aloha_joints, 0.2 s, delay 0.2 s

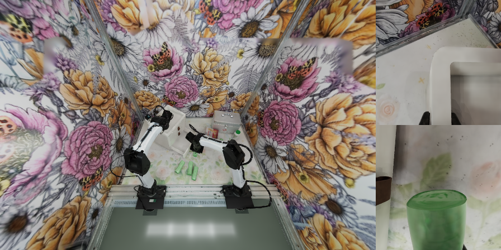R joints 46 117 88 -56 7 64, 295 -29 56, 15 -4 -99, -32 -95 -1, 27. L joints -17 98 97 -69 -44 -71, 388 306 261, 44 59 -68, 85 -51 11, 17. Camera -128 55 901, 65 -1 -76, -1 -100 1
[-0.303, 1.708, 1.686, -1.206, -0.774, -1.240, 0.18, 0.805, 2.047, 1.537, -0.981, 0.128, 1.124, 0.28]

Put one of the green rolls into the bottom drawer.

[-0.303, 1.708, 1.686, -1.206, -0.774, -1.240, 0.03, 0.818, 2.033, 1.895, -1.097, 0.004, 1.302, 0.11]
